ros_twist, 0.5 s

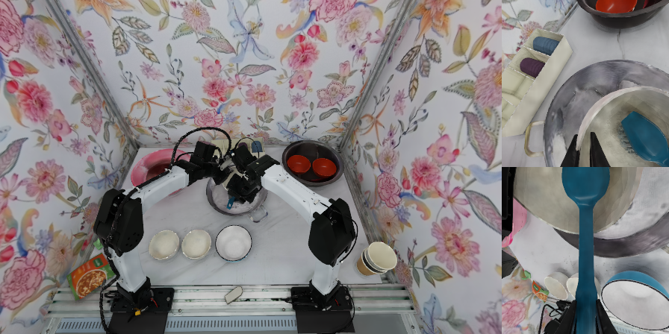R 300 -1 184, 11 46 -88, -36 -81 -46, 19. L 445 20 165, 51 -54 -67, -84 -49 -24, 10. Camera -125 -64 872, 64 0 -77, -1 -100 0

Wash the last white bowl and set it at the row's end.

right_twist: {linear: {x: 0.049, y: 0.082, z: 0.024}, angular: {x: 0.39, y: -0.21, z: 0.18}}
right_gripper: {position: 0.000}
left_twist: {linear: {x: 0.000, y: -0.003, z: 0.000}, angular: {x: 0.00, y: -0.01, z: 0.00}}
left_gripper: {position: 0.000}
